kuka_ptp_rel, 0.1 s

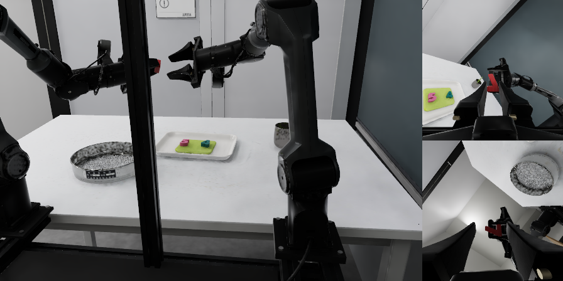R joints 17 104 -74 89 64 31, 351 23 286, 10 97 -24, -78 -7 -62, 56. L joints -16 83 -32 41 -60 -83, 323 72 292, 63 -77 10, -57 -37 73, 24. Camera -580 -208 442, 92 13 -36, 13 -99 -1

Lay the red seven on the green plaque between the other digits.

R: GRIP(56.8)
L: PTP_REL {A1 0.04, A2 0.02, A3 -0.12, A4 0.07, A5 0.01, A6 -0.11}
L: GRIP(0.0)
